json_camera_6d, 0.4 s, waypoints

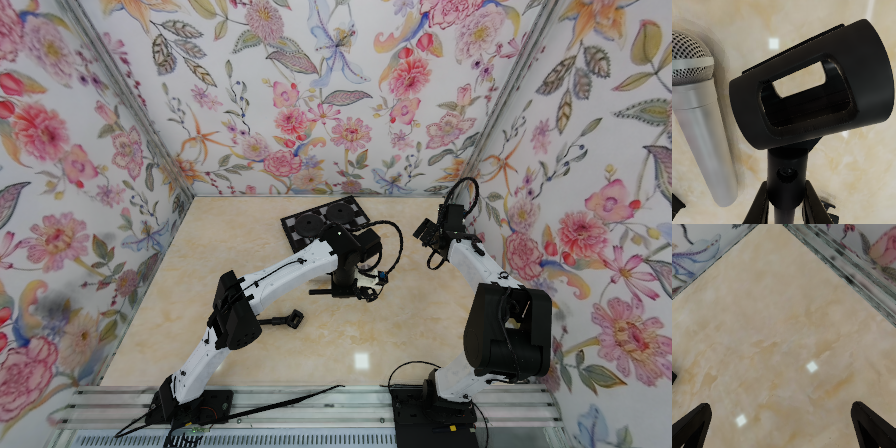R 323 51 829, 20 2 98, 78 60 -17, 94. L 25 192 738, 5 61 79, 0 79 -61, 24. Camera 796, 0 -64 -77
{"right": {"position": [0.323, 0.051, 0.829], "rotation": [0.590, -0.801, -0.101, 0.783, 0.598, -0.168], "gripper": 0.094}, "left": {"position": [0.025, 0.192, 0.738], "rotation": [0.999, -0.029, -0.042, -0.003, 0.794, -0.608], "gripper": 0.024}}

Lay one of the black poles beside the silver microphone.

{"right": {"position": [0.322, 0.036, 0.823], "rotation": [0.577, -0.804, -0.142, 0.793, 0.594, -0.135], "gripper": 0.095}, "left": {"position": [0.039, 0.225, 0.779], "rotation": [1.000, -0.020, -0.018, 0.004, 0.781, -0.625], "gripper": 0.000}}
